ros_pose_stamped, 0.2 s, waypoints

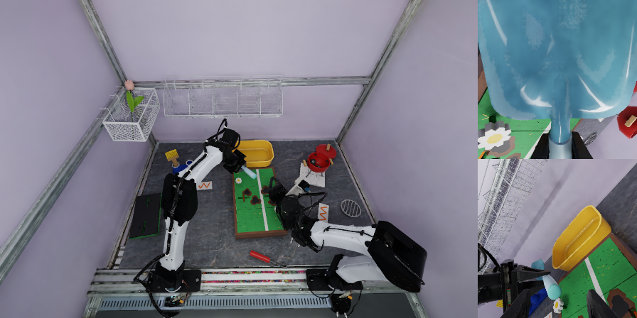R 325 -98 190, 99 13 -11, -2 -56 -83, 46. L 448 35 130, 24 -47 -85, 60 -62 51, 19. Camera -118 54 877, 64 0 -77, -1 -100 -1
right_pose: {position: {x: 0.3247, y: -0.0982, z: 0.1900}, orientation: {x: -0.677, y: 0.310, z: -0.566, w: 0.353}}
right_gripper: {position: 0.0460}
left_pose: {position: {x: 0.4475, y: 0.0350, z: 0.1304}, orientation: {x: 0.900, y: 0.340, z: 0.031, w: 0.271}}
left_gripper: {position: 0.0190}

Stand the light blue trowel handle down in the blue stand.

right_pose: {position: {x: 0.3161, y: -0.1350, z: 0.1662}, orientation: {x: -0.737, y: 0.306, z: -0.521, w: 0.302}}
right_gripper: {position: 0.0461}
left_pose: {position: {x: 0.4634, y: 0.0539, z: 0.1668}, orientation: {x: 0.899, y: 0.294, z: 0.136, w: 0.294}}
left_gripper: {position: 0.0000}
